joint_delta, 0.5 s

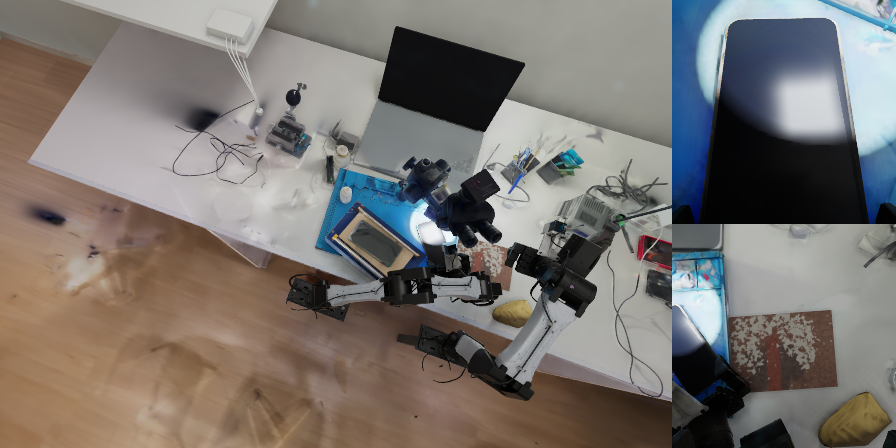R joints -13 78 98 -83 -6 -12, 281 -278 300, 47 0 -88, -1 -100 -1, 95. L joints -68 142 114 -76 -47 -111, 276 -120 31, 62 43 -66, 58 -81 2, 94. Camera -64 145 1220, 27 10 -96, 34 -94 0

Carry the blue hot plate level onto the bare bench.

L466421497432552523501
